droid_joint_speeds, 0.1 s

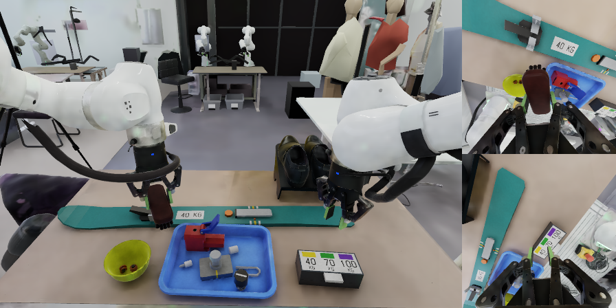R joints 23 -22 -1 -145 -1 124 84, 385 -254 151, 1 0 -100, -85 -53 0, 32. L joints -31 -7 8 -127 -5 114 -46, 432 196 161, -14 -5 -99, 43 -90 -1, 49. Camera -99 1 590, 88 1 -47, 1 -100 0

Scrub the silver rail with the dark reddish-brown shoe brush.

[0.00, 0.00, 0.00, 0.00, 0.00, 0.00, 0.00, 0.61, -0.12, 0.38, -0.15, 0.45, -0.12, 0.09, -0.91, 0.90]
